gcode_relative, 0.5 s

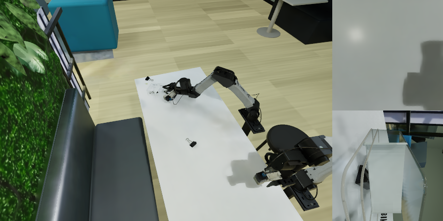R 520 -609 53, 77 -59 -23, 20 -13 97, 41. L 262 226 204, 30 2 -95, 7 -100 0, 26. Camera 727 422 979, -14 -66 -74, -98 22 -1

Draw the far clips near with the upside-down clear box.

T1 G91 G1 X-74.1 Y78.4 Z2.3 A0.6 B0.6 C2.5 S0.0
T2 G91 G1 X0.0 Y0.0 Z0.0 A0.0 B0.0 C0.0 S25.6
